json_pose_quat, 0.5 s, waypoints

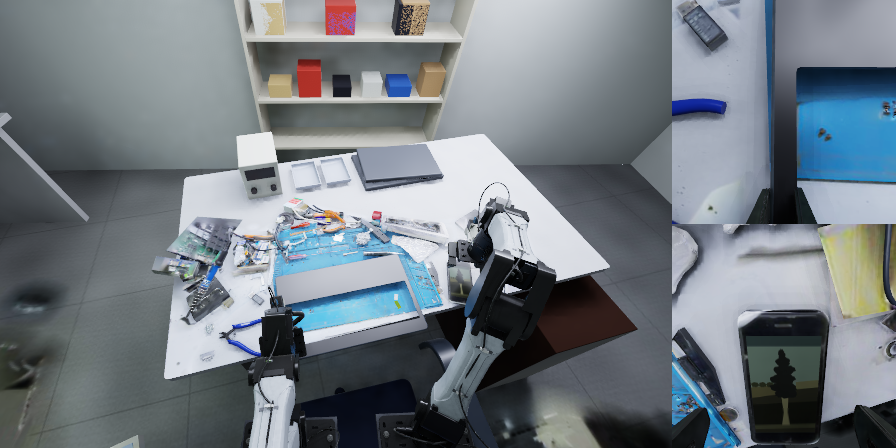R 385 -346 64, 8 -1 -100, -23 -97 -1, 91. L 217 175 26, 54 10 -84, 18 -98 0, 16. Camera -42 64 806, 63 -4 -78, -4 -100 2
{"right": {"position": [0.385, -0.346, 0.064], "rotation": [0.002, 0.993, -0.114, 0.041], "gripper": 0.091}, "left": {"position": [0.217, 0.175, 0.026], "rotation": [0.025, -0.954, -0.088, -0.285], "gripper": 0.016}}

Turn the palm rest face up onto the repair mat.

{"right": {"position": [0.372, -0.344, 0.044], "rotation": [-0.003, 0.994, -0.110, 0.010], "gripper": 0.092}, "left": {"position": [0.216, 0.175, 0.025], "rotation": [0.025, -0.955, -0.085, -0.284], "gripper": 0.000}}
